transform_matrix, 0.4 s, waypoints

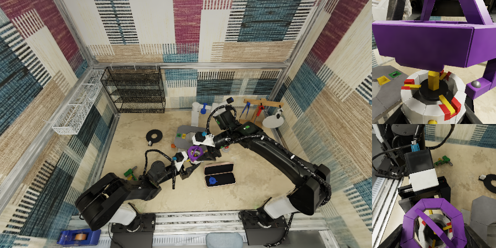R 227 1 270, -10 80 -59, 99 14 2, 66. L 228 16 189, 43 -90 0, -90 -43 0, 56. Camera -112 56 884, 63 -1 -77, -3 -100 -1
right matrix: -0.097 0.990 -0.103 0.227 0.584 0.140 0.800 0.001 0.806 0.017 -0.591 0.270; gripper: 0.066
left matrix: 0.002 -0.903 0.430 0.228 0.001 -0.430 -0.903 0.016 1.000 0.002 0.000 0.189; gripper: 0.056

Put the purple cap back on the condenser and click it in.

right matrix: -0.079 0.992 -0.098 0.232 0.604 0.126 0.787 0.003 0.793 0.003 -0.609 0.251; gripper: 0.055
left matrix: 0.003 -0.903 0.430 0.228 -0.001 -0.430 -0.903 0.016 1.000 0.003 -0.002 0.189; gripper: 0.050
